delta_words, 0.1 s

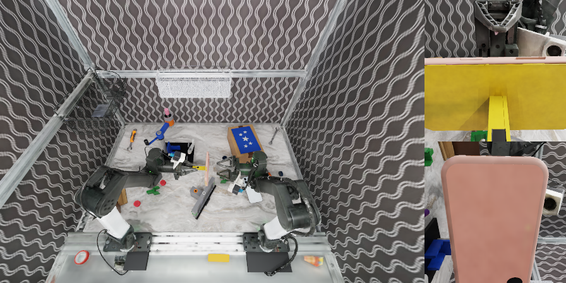R 36 688 377, -100 3 4, -3 -100 -1, 93. L -75 694 383, 100 4 -5, -5 -1 -100, 14. Camera 883, 0 79 62, 100 -1 0

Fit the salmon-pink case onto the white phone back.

R down 1 away 1 tipnear 11 cw 1 open 1 L right 0 close 14
